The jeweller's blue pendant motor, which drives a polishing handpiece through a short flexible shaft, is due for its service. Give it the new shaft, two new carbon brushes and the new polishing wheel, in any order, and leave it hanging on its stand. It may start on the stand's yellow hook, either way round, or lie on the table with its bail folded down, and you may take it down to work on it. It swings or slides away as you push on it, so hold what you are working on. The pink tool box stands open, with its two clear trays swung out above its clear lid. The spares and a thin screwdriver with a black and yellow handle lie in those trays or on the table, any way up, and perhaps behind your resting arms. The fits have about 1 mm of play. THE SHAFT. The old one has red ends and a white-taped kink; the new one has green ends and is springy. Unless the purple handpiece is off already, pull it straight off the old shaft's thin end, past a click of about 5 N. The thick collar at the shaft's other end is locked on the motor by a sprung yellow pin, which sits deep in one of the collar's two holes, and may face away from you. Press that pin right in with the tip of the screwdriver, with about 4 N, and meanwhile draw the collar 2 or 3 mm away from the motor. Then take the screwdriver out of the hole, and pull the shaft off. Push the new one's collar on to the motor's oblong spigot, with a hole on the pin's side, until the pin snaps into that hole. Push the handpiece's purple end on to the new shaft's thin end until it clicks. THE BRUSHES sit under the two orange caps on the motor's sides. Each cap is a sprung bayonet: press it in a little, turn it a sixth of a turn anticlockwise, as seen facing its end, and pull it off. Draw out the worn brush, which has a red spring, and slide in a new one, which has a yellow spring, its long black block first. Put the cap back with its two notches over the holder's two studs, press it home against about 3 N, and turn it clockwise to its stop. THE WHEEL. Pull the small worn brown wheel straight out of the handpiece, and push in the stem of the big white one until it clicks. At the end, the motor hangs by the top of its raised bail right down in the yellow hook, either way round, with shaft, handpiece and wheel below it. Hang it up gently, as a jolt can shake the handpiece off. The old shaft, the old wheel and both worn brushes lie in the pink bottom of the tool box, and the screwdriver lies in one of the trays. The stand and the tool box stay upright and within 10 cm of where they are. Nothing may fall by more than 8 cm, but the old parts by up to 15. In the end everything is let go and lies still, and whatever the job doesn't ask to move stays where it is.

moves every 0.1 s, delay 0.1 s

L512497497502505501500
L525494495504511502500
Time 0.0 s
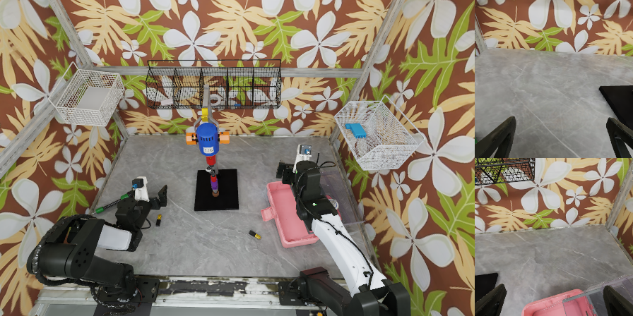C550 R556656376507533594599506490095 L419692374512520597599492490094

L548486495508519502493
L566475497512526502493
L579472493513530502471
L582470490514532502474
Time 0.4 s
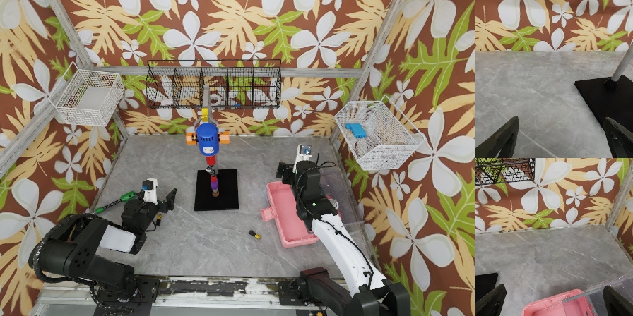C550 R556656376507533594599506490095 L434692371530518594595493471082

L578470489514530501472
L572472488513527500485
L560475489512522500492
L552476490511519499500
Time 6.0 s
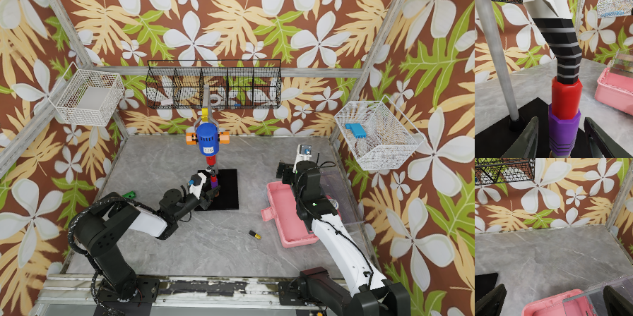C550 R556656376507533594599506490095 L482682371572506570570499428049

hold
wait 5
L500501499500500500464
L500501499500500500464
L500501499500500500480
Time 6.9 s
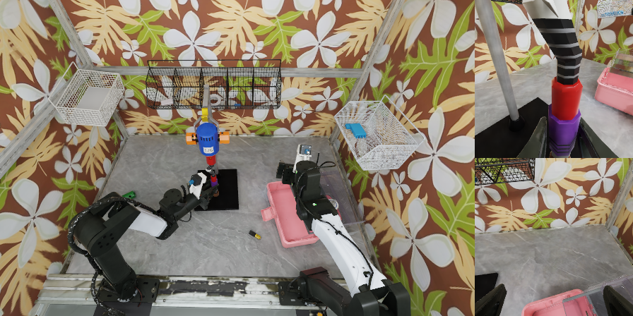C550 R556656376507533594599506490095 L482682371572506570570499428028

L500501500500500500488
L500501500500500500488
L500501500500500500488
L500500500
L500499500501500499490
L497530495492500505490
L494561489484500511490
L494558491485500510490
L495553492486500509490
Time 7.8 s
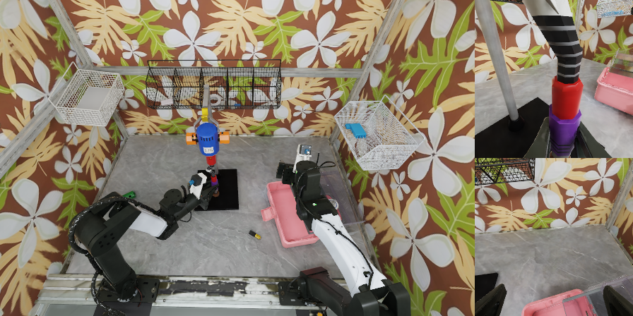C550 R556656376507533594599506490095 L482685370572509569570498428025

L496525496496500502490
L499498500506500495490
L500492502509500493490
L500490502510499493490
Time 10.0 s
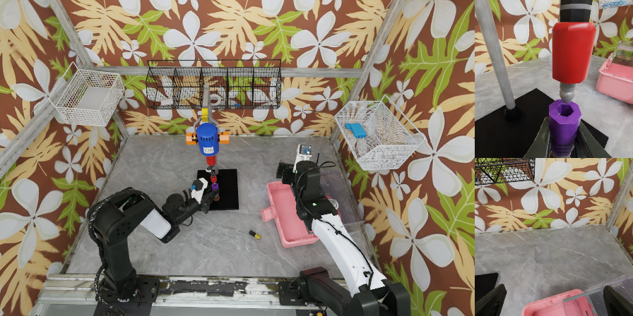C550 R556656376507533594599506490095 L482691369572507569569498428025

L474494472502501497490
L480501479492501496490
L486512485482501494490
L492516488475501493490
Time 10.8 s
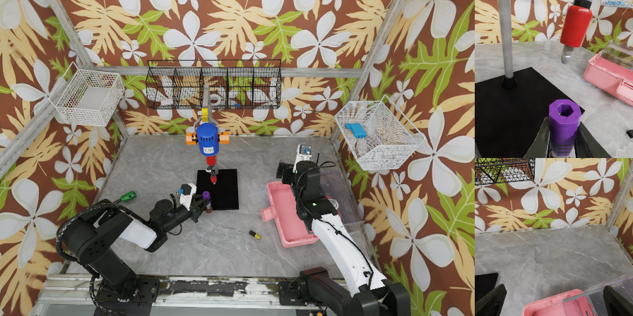C550 R556656376507533594599506490095 L474692360573519565568476431025

L496523491466498501490
L493528487465498505490
L491532483465497508490
L488532481465496510490
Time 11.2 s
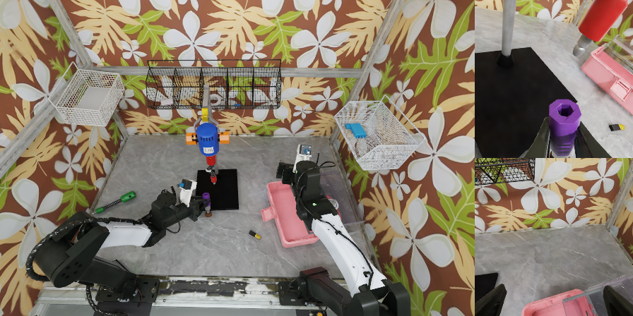C550 R556656376507533594599506490095 L474693358572535560569459440025

L486531480467495512490
L484529479468495514490
L482527477469495516490
L479525475471495519490
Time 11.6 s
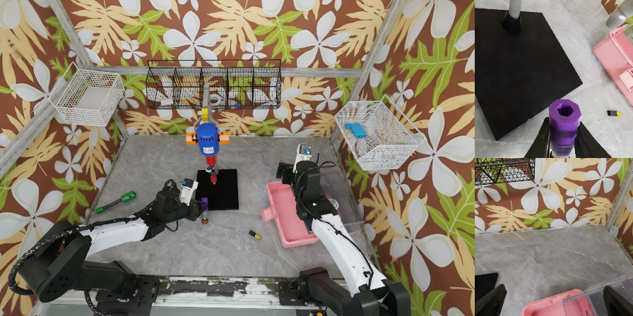C550 R556656376507533594599506490095 L472698355565557550576453454025

L477523472473496521490
L475525469475499524490
L473528467475502527490
L470526466476505529490
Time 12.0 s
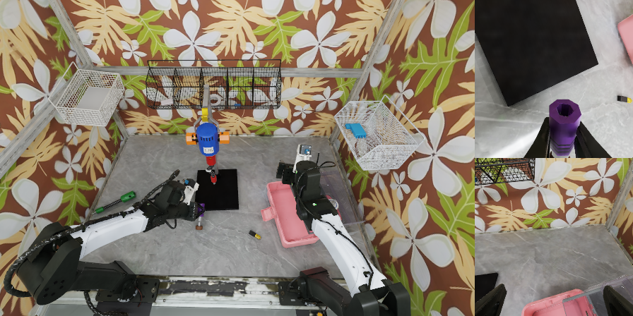C550 R556656376507533594599506490095 L468700350552577537584459465025

L469525464477507530490
L466523461477509532490
L465520459477511532490
L462516459476513534490
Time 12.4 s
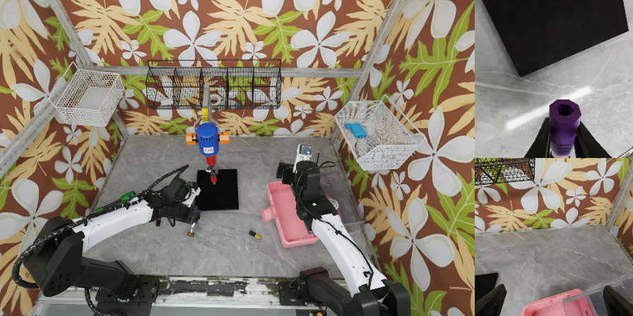C550 R556656376507533594599506490095 L464702344537590523589473464025

L460513457475514535490
L461510459475514534490
L462508460475514532490
L467507467479511526490
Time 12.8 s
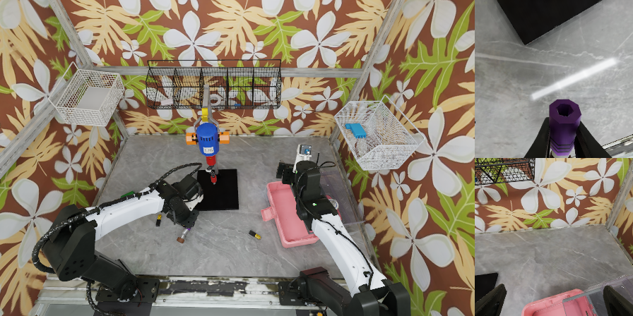C550 R556656376507533594599506490095 L458704337510599503588492454025

L472505472483508521490
L484506486491504511490
L496507498498500504490
L497508500
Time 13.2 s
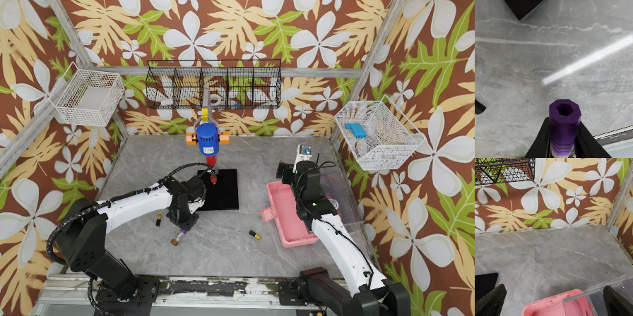C550 R556656376507533594599506490095 L455704334499600495585498447025

L495508498498499503490
L491507493496499505490
L489507490495499506490
L487508489494499507490
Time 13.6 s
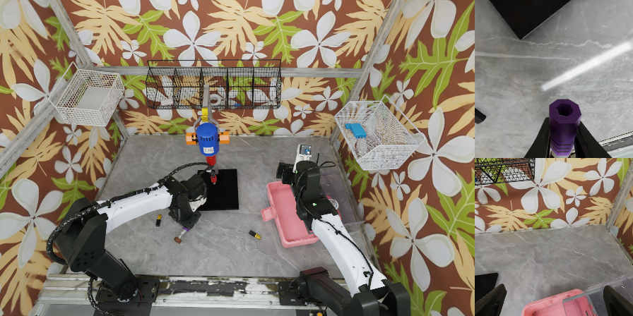C550 R556656376507533594599506490095 L457704336502600499585497447025

L487508489494499507490
L487508488494499507490
L487508488494499507490
L487508488494499507490
L486508488493499507490
L486508488493499507490
L487507488493499507490
L487507488494499507490
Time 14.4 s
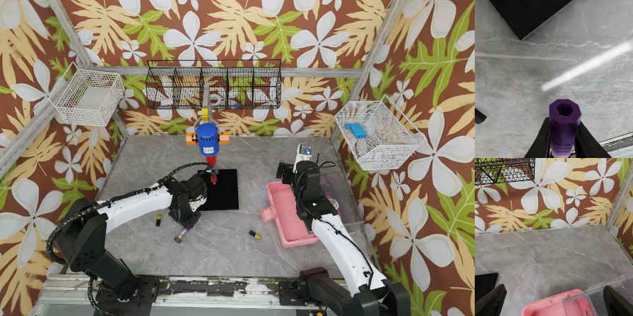C550 R556656376507533594599506490095 L457704336502600499585497447025

L488507489494499506490
L488507489494499506490
L488507489494499506490
L490518491495499505490
L491526493495499505490
L492531493496499505490
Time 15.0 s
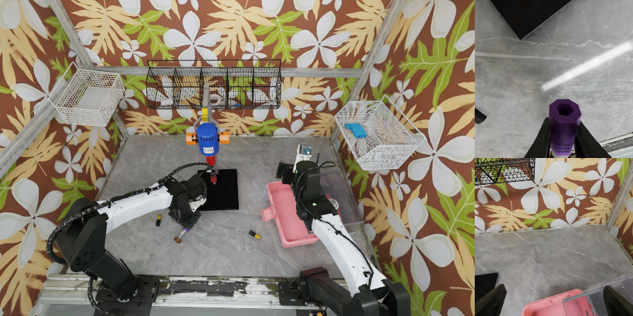C550 R556656376507533594599506490095 L457705336502600499585498447025

L491531493495499505490
L491526493496499504490
L491523493496499504490
L490519492496499504490
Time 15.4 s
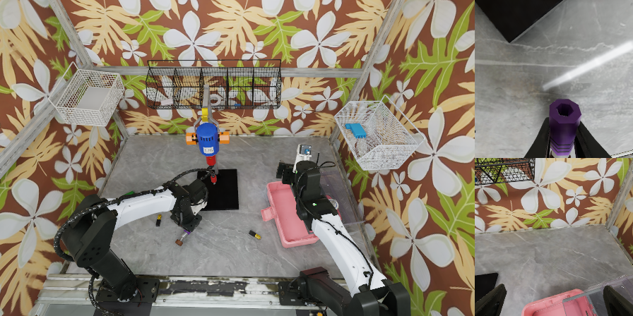C550 R556656376507533594599506490095 L457712336502600498585498447025

L489517490495499505490
L488517488494499506490
L487516488494499506490
L487511488494499506490
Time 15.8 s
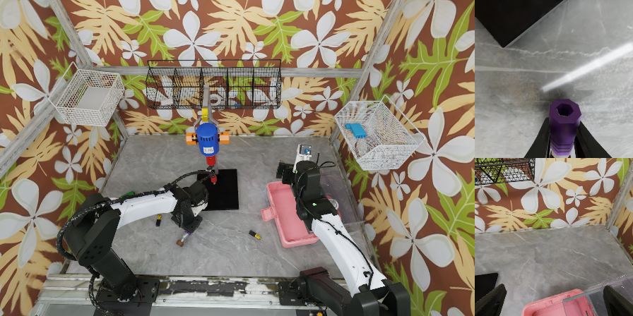C550 R556656376507533594599506490095 L457714337502600499585498447025

L487505488494499506490
L488504489494499506490
L488504489494499506490
L488504489495499505490
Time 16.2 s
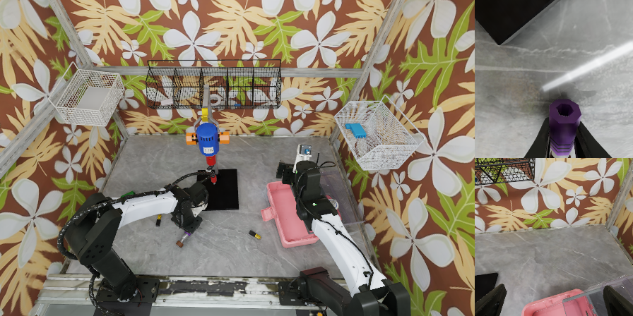C550 R556656376507533594599506490095 L457715336501600498585498447025

L489504490495499505490
L489504490495499505490
L489504490495499505490
L489504490495499505490
L489504490495499505490
L490504491495499505490
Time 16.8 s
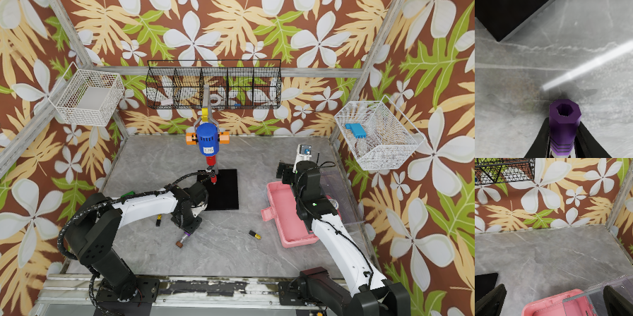C550 R556656376507533594599506490095 L457715336501600497585498447025

L492504492496499504490
L494504495497499503490
L495503496498499502490
L496503497
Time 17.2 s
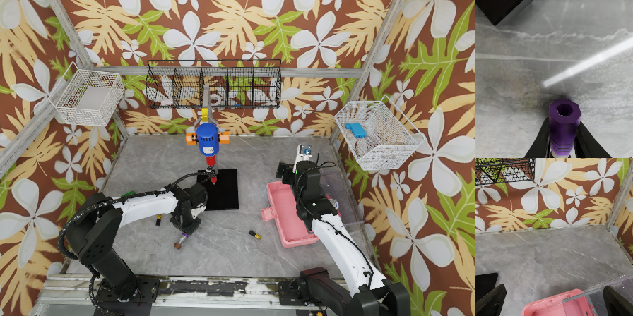C550 R556656376507533594599506490095 L455715334498600495585499447025

L496503497
L497503497
L497503497
L497503497
L497503497
L497503497
L497503497
L497503497
L497503498
L497503498
L497503497
L498503497
L498503497
L497503497
R494509493493496496500 L497503498499499501521
R489518486487492491500 L497503498499499502521
R480533476476486485500 L496502496498500502516
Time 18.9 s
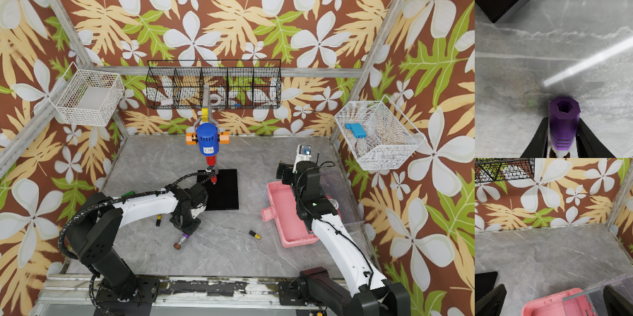C550 R555658375507536593600504491095 L455715334498600495585499447037

R472541467470480481500 L495502495497500502500
R466545458465474478486 L494488494497499503500
R465552450461470476486 L494473493497499503500
R466554444459467475472 L497463496
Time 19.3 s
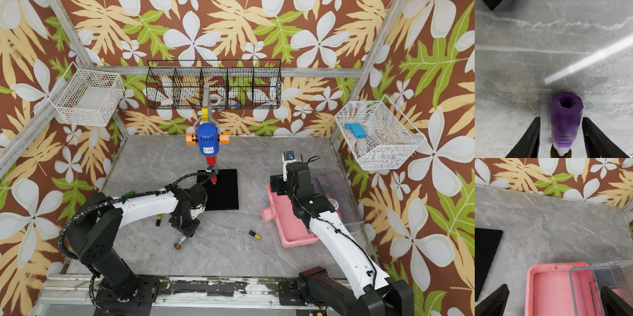C550 R546668367498559581599488512086 L454714333496600493585500447045

R468552440459465476479 L500458499500499499500
R471548438460465477469 L495464502500493496500
R473544436461464479480 L489472502499487495500
R478539439464467482481 L467483507498477496495
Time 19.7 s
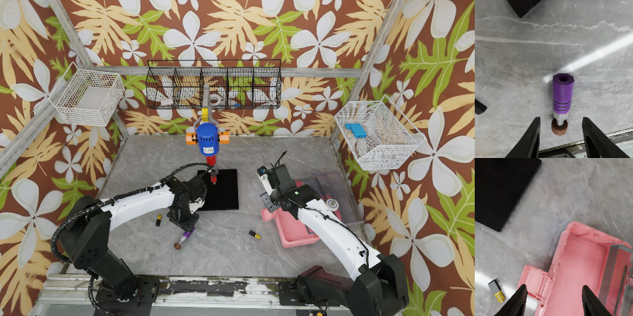C550 R534683353491586550584480550048 L454704334497600493586499449045

R482534443466470484491 L451489511498469498495
R487528449470476486495 L441493516501466501491
R490523454473480488500 L438497515502467504494
R494519458476484489500 L450499521506473503500
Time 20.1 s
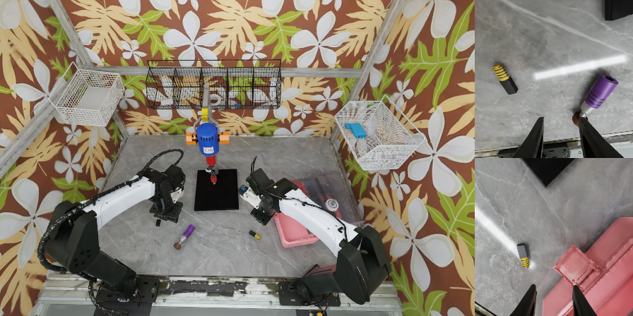C550 R526693340494598520563488577035 L438701340500600493598498478036

R497517461477487490500 L459498527511477501500
R499514468481490491500 L473498522510484500500
R501510473484493492500 L481497516509488500500
R500506486492496496500 L491497507504494499500
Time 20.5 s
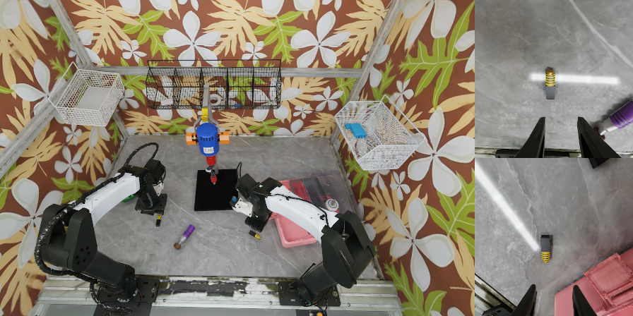C550 R522698333499600504553497584035 L426701346499600497600501500035

R497503498499499500500 L497497501501498499500
R499501499 L500497500
R500501497 L501497500
R504501493497499498500 L501497500
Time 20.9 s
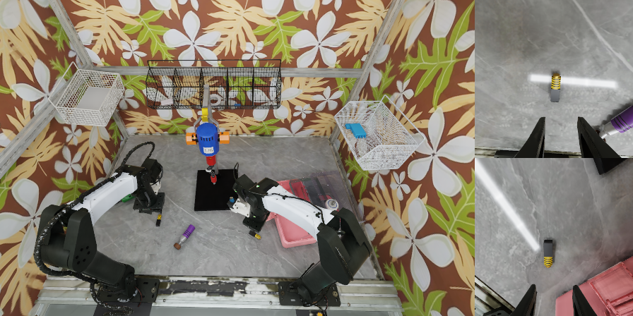C550 R520700334498600504552498586035 L424701348499600499600501504035

R506502491496499497500 L501497501
R506502490496499497500 L501497501
R506502490496499497500 L501497501
R507502490496499497500 L501497501
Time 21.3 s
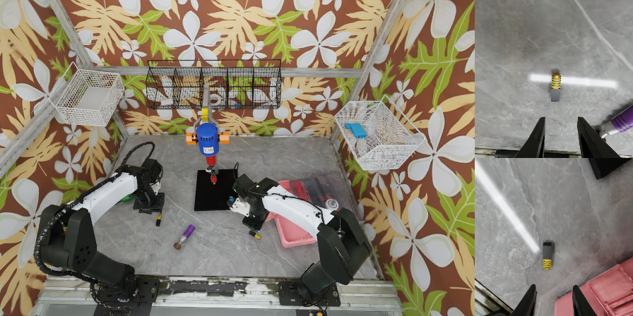C550 R520700334497600504552498586035 L424701348499600499600501504035

R507502490495499497500 L501497501
R507502489495499497500 L501497501
R507502489495499497500 L501497501
R507502489495499497500 L501497501
R507502489495499497500 L501497501
R507502489495499497500 L501498501
R507502490495499497500
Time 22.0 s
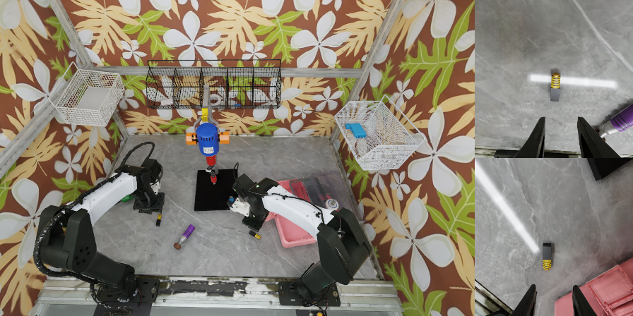C550 R519700334497600505552497586035 L424700348500600499600501504035

R506502491496499497500
R505501493497499498500
R503501494
R503501495
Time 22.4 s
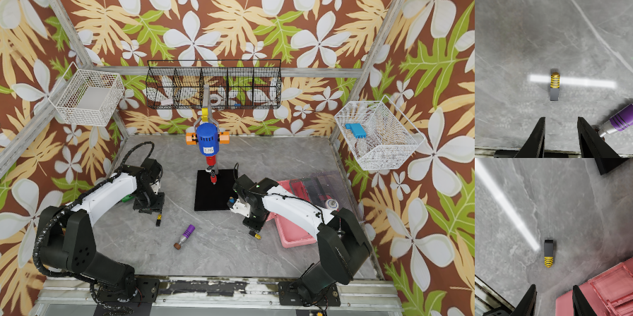C550 R520700333498600503551498586035 L424700348500600499600500504035

R503501495
R503501495
R503501495
R503501495
R503501495
R502501496
R502501497
R501501498
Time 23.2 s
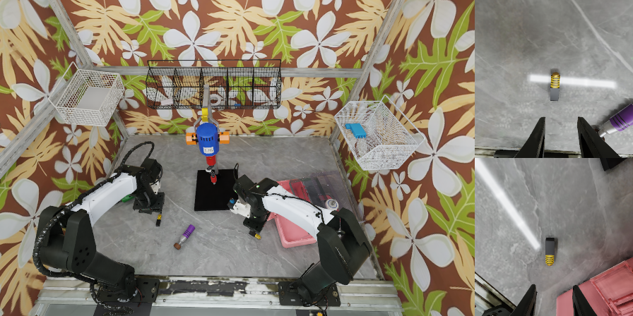C550 R521700332499600502551499586035 L424700348500600499600500504035

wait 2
R497511500501507501500 L498511504502502500500
R493522501501514501500 L496523508503504499500
R491529501502515502500 L495533506503504500500
R489528505503514503500 L496540501500504500500
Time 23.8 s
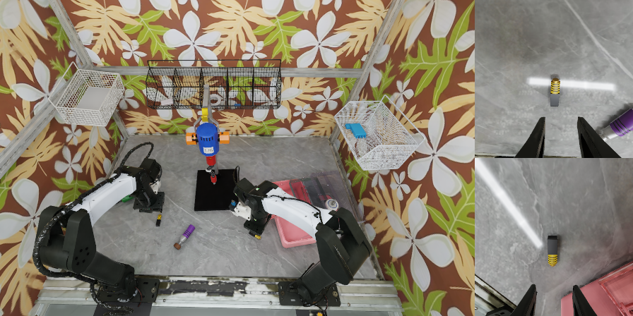C550 R522704330500600500555500583035 L423702349501600502600499504035

R490520507503510503500 L498531500500504500500
R491519508503506503500 L499527501
R492519507503504502500 L500523500500502500500
R494521505502502501500 L500524497
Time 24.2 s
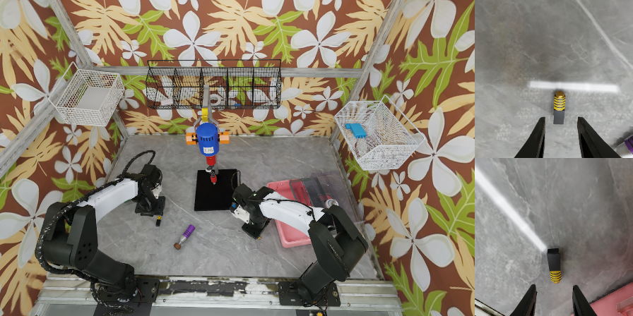C550 R520710330499600501562500579035 L422710350501600504600499502035

R495518505 L499523495497501501500
R496514505 L499520493496501501500
R497512504501502501500 L500518493496501501500
R499512502 L499518491496501501500
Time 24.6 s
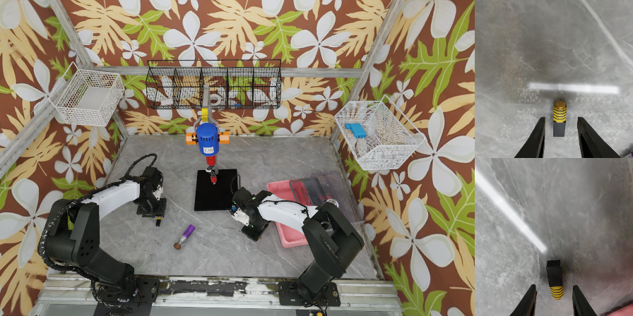C550 R520715330499600501562500579035 L422713350501600504600499502035

R499511502500502499500 L499518489495501501500
R499506502500501499500 L500512490495501501500
R498500503 L500507491496500501500
R498498504 L500505492496500501500
